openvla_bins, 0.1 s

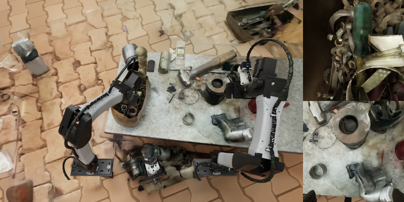R 374 -39 786, 2 2 100, 100 1 -2, 93. L -124 -7 996, -5 13 99, 95 32 1, 21. Camera 951, 0 -46 -89

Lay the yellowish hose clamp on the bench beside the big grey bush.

128 128 128 128 128 128 255 128 128 128 128 128 128 57
